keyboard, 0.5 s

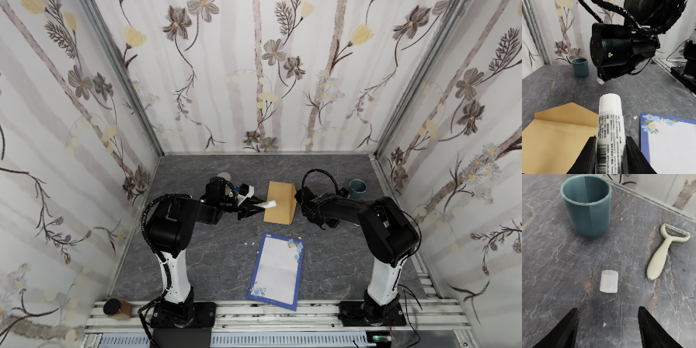R 307 832 489, 65 62 43, 58 -4 -81, 51. L 2 766 476, 99 13 1, 2 0 -100, 24. Camera 900, 0 77 64, 100 0 0

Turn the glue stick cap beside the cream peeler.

R> a1 f2 s1 L> x24
